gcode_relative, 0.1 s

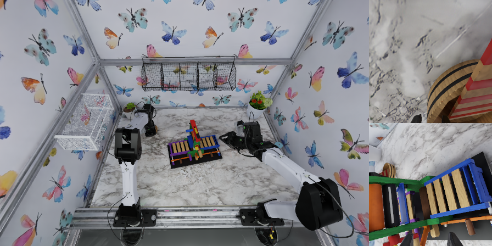R 344 -144 173, 56 58 -59, -6 -68 -73, 32. L 481 282 30, 18 0 -98, 95 26 17, 19. Camera -117 68 881, 63 0 -78, -1 -100 0

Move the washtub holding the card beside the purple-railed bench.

T1 G91 G1 X0.0 Y0.0 Z0.0 A0.0 B0.0 C0.0 S31.8
T2 G91 G1 X0.0 Y0.2 Z0.4 A0.0 B0.0 C0.0 S18.5
